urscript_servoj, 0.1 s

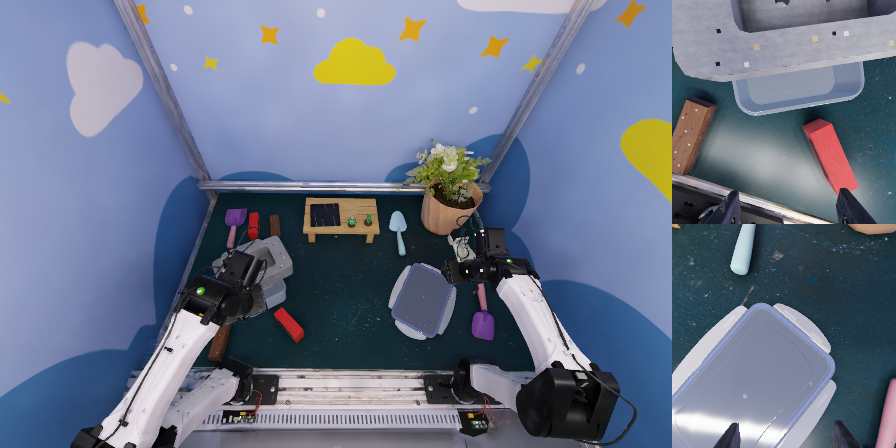R joints -4 67 56 -50 -7 -12, 287 -302 163, 49 8 -87, 17 -99 1, 48. L joints -21 52 60 -79 -9 -39, 166 271 190, 36 5 -93, 35 -93 9, 53. Camera -121 65 880, 63 -2 -78, -1 -100 2
servoj([-0.0647, 1.1698, 0.9748, -0.8695, -0.1284, -0.2122]) # right
rq_move(124) # right
servoj([-0.3681, 0.9078, 1.0503, -1.3806, -0.1638, -0.6891]) # left
rq_move(111) # left

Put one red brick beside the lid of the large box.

rq_move(125) # right
servoj([-0.6012, 1.0128, 1.0112, -1.3723, -0.3225, -1.1644]) # left
rq_move(110) # left
